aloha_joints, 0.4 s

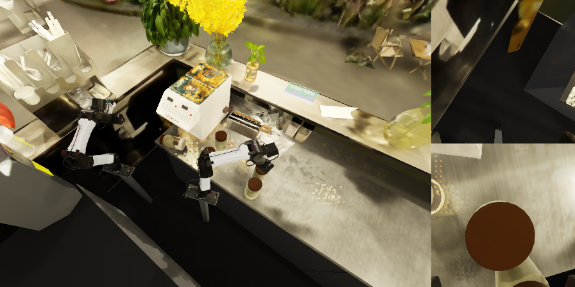R joints -60 93 98 -73 -5 -28, 196 -617 241, 26 -26 -93, -53 -85 9, 95. L joints 11 56 69 -68 1 -1, 236 354 255, 56 10 -82, 20 -98 2, 93. Camera -357 -505 1226, 52 16 -84, 29 -96 0
[0.191, 0.983, 1.198, -1.183, 0.013, -0.018, 0.99, -1.048, 1.629, 1.706, -1.277, -0.096, -0.495, 1.00]

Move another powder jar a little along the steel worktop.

[0.189, 0.991, 1.215, -1.192, 0.006, -0.003, 1.00, -1.048, 1.632, 1.701, -1.272, -0.095, -0.498, 1.00]
